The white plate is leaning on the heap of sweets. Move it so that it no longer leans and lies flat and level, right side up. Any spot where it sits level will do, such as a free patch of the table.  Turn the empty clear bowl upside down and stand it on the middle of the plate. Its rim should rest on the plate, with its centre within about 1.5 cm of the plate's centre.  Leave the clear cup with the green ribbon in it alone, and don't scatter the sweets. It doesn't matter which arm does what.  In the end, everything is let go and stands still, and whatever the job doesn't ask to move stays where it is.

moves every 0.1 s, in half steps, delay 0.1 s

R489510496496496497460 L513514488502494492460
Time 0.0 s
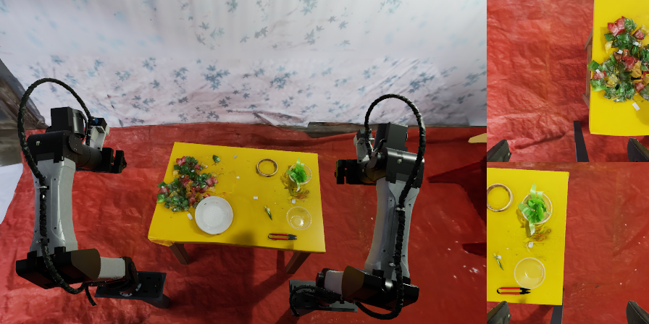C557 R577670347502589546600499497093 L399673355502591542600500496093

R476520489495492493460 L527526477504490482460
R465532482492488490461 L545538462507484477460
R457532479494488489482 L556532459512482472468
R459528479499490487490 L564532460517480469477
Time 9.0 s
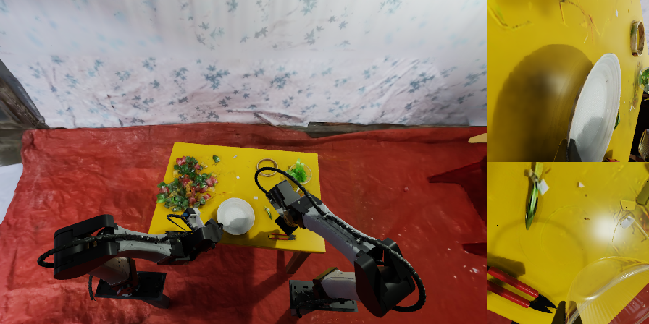C557 R539728335504595530574477563004 L482738333543563565556425536002

R437452519519474545497 L553504499499510477499
R434454521519474545497 L540506496498510481499
R432454523521474547497 L528502494499510485514
R428452524523474548497 L520500494500508490511
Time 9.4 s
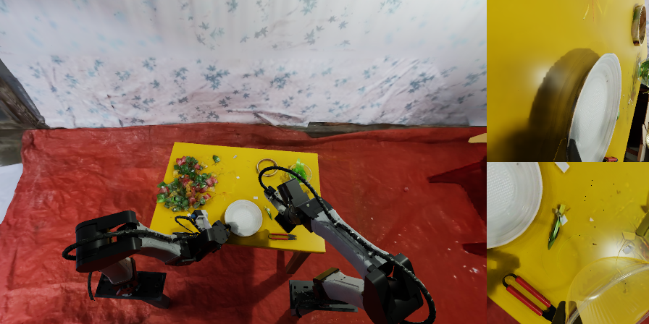C557 R532723337484592535571486569004 L488740333549560563551421535004

R425452525523472548497 L510498492499506494518
R423450527524472550497 L502494490501504494509
R421448528526472550497 L487494483501504494506
R419446528526472550497 L473494474
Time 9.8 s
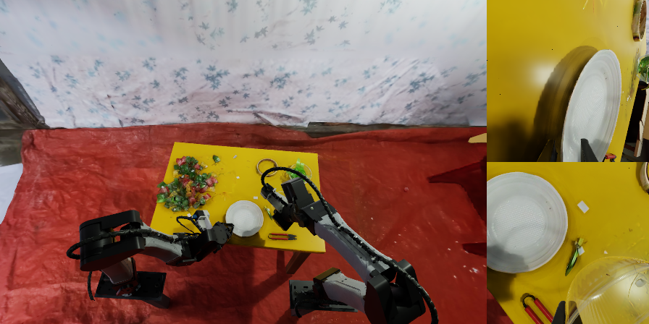C557 R525721340464585538566494575004 L488740333551559562550421534021

R419442528528472551497 L458490465
R418440530530472553497 L453486462
R421444528528474553497 L461468471502508490500
R423444527528472553497 L469452483503512484500
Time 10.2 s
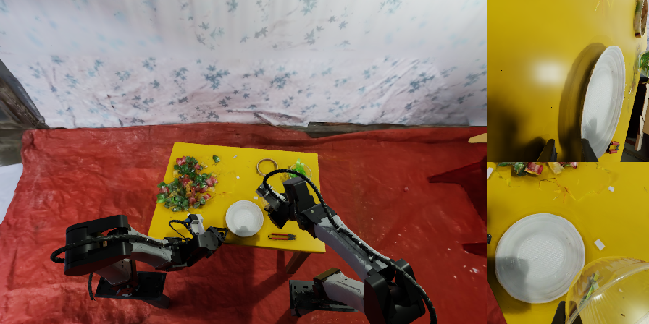C557 R516718342444572540558501581004 L481739327553559561551420533021

R426444523528472553497 L478434497505522475524
R430442522530474553497 L480422510508530471524
R432442521530474553497 L485422523509538469533
R437440519530474553497 L494422527511544468521
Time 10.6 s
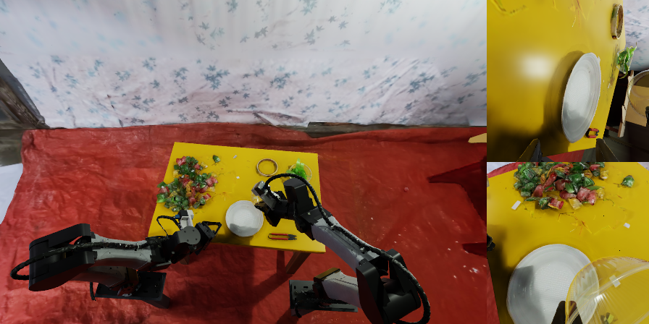C557 R508717344427557538549505587004 L476728331564549559541413528054

R443438517531474556497 L506430532511550468540
R446434513531474556497 L516432530514556464529
R451432510533472556497 L530426533516560461516
R455430509533472556497 L541416539522560455500
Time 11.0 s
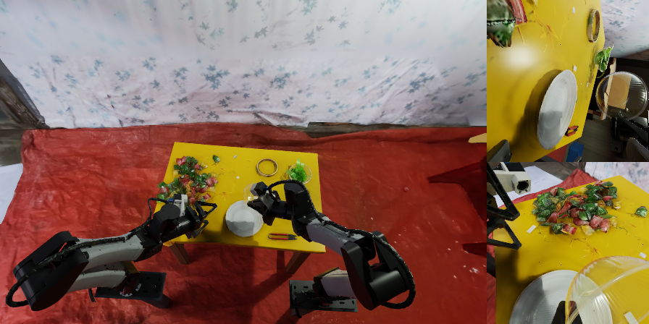C557 R501718346414539534540508591004 L471725341576543549534410526092

R462430504535472556497 L555400548527560450500
R467428501536472554497 L559394551531558447500
R474426497535474548497 L562402537533556448500
R479424494534478544497 L560412525533554450500
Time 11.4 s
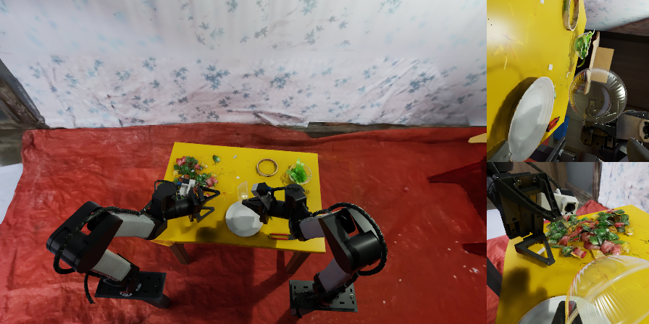C557 R497717347406518528530510595004 L478719352591525532520404518092

R488428491530482533497 L552424507530546455500
R492440490524488523497 L541430498527538461500
R496448491519490514497 L540436492525526470500
R497462493514494509497 L540444492521518480500
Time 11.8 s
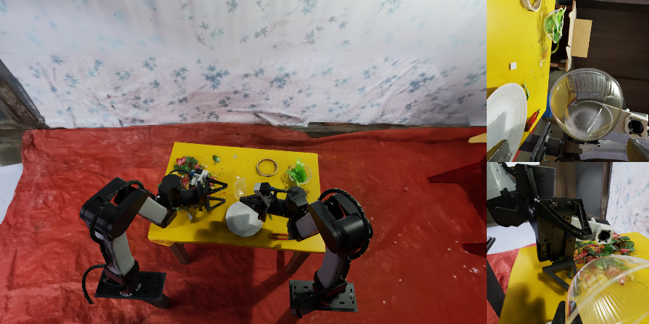C557 R496712347403505524525504597004 L485715355598509518507401510092

R497472493511494506497 L535452491517512485500
R497474495509496506497 L535464491513510488500
R497474495509496506497 L530474494510506492500
R499474496509496506497 L527478497508504493500
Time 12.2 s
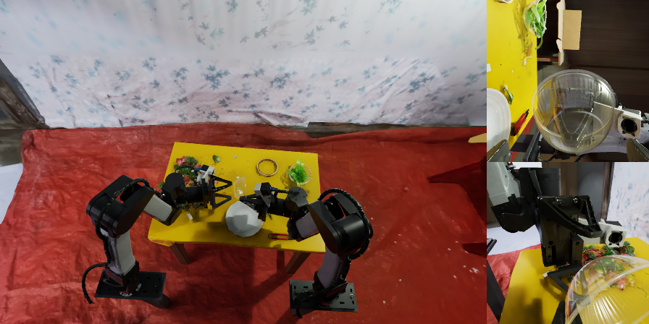C557 R496711347403505524524504597004 L490712354599505514504400506092

R499474496509496506497 L525478499508502493500
R497476493509496506497 L518480502508502493500
R497476495509496506497 L518484502505502495500
R499476496507496506497 L520484502505502495500
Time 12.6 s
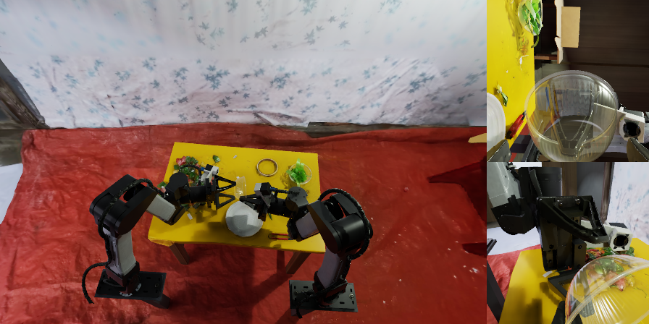C557 R496711347403504524524503597004 L493711354599504513503400505092

R499476496507496506497 L524484501505502495500
R497478495507496506497 L518486500505502495500
R497478495507496506497 L512488501
R497478495507496506497 L506488499
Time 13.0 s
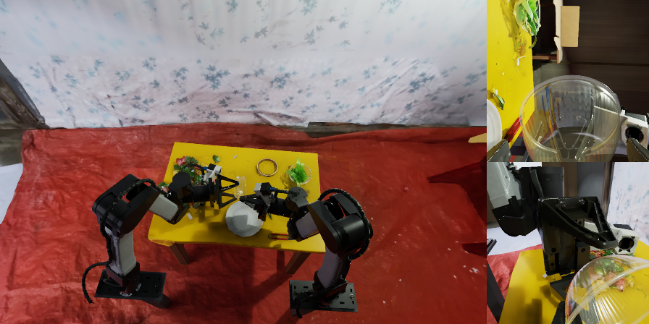C557 R496711347403504524524503597004 L495711354599503513503400504092

R497478495507496506497 L506486499503500495500
R497478495507496506497 L506486499503500495500
R499480496505496505497 L506486499505502495500
R499484496505496503497 L507486497505502495500
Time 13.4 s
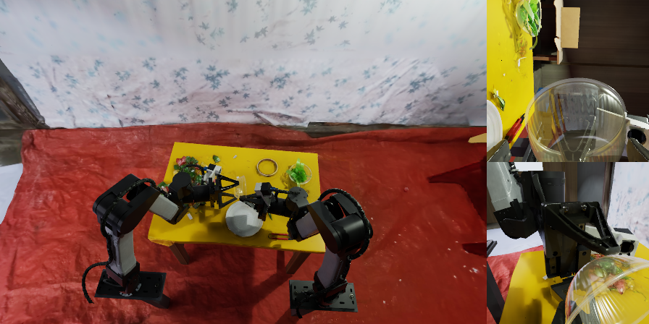C557 R496710347403502523523502597004 L495711355599504514503400505092

R498488498 L505484497505502495500
R498490498 L505484497505502495500
R498490498 L507484497505502495500
R500490498 L507484497505502495500
R498490498 L505484497505502495500
R498490498 L505484497505502495500
R500490498 L505484497505502495500
R500490498 L507484497505502495500
R498490498 L507484497505502495500
R498490498 L505484497505502495500
R498490498 L505484497505502495500
R500490500 L505484497505502495500
R500490500 L505484497505502495500
R500490500 L505484497505502495500
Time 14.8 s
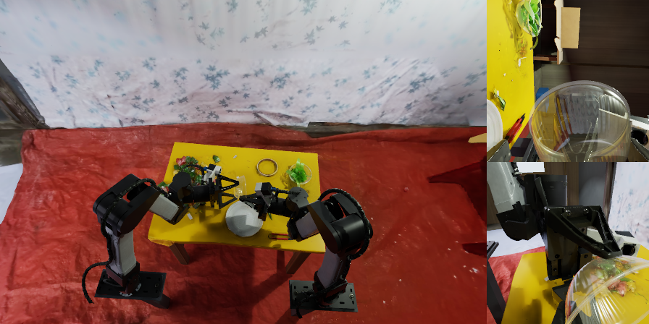C557 R496709346403502523523502597004 L495711355599503513503400505092

R500490500 L505486497505502495500
R500492502 L504488499505502497500
R500492502 L502492500
R500492502 L500496500
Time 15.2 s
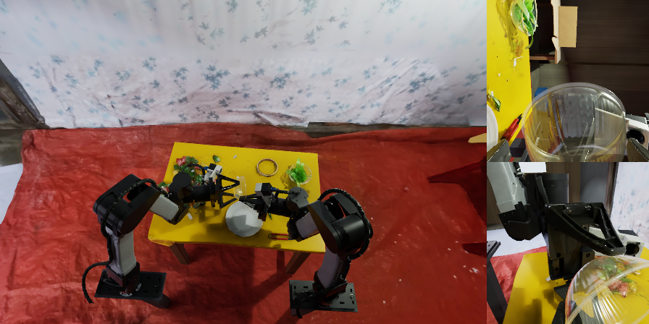C557 R495709346402502522522502598004 L496710355599502513501400503092

R500492502
R500492502
R500494502 L504496499
R500494502 L510494500
R500492502 L511494498
R500494502 L510496500
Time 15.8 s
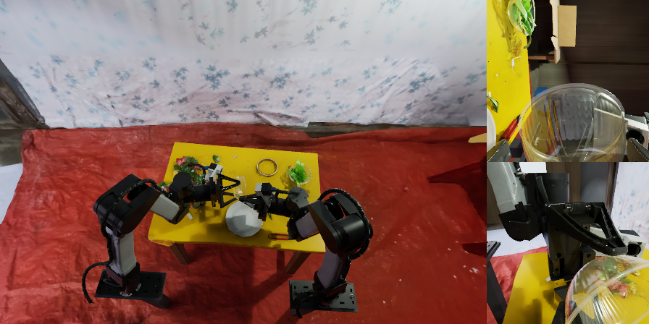C557 R495709346402502522522502598004 L497709354599501512501400502093

R500494502 L504500501
R500494502 L502502502
R500494502 L502502502
R500494502
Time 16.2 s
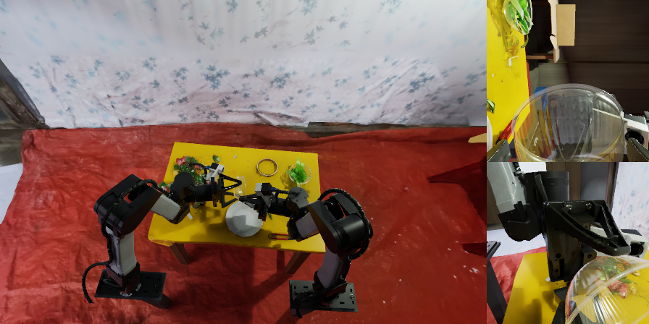C557 R495709346402501522522501598004 L497709354599501512501400502093

R500494502
R500494502
R500496502
hold
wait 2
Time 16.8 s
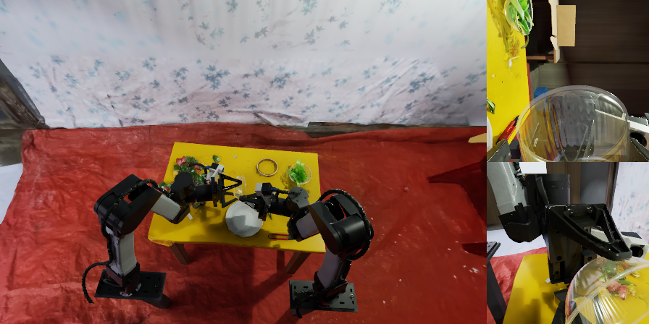C557 R495708346402501522522501598004 L497709354599501512501400503093

hold
hold
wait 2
L500500500500500500495
L500500500500500500495
